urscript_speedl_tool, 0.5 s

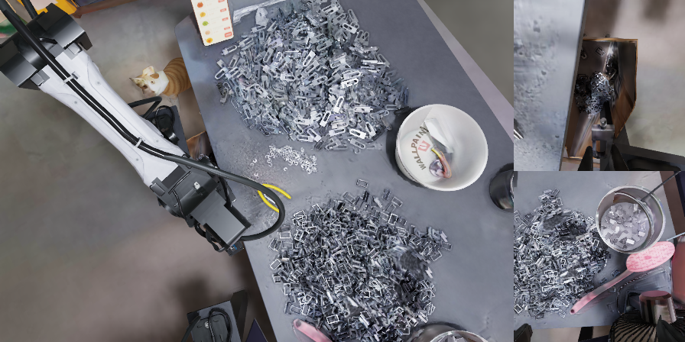R 204 443 -220, 42 90 14, 28 1 -96, 92. L -97 698 73, 0 100 1, -84 1 -54, 12. Camera 750, 0 98 20, 100 0 0

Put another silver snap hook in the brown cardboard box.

speedl(in_tool([0.000, 0.000, 0.000, 0.00, 0.00, 0.00]), a=5) # right
rq_move(0) # right
speedl(in_tool([-0.003, -0.014, 0.063, 0.00, 0.00, 0.00]), a=5) # left
rq_move(255) # left
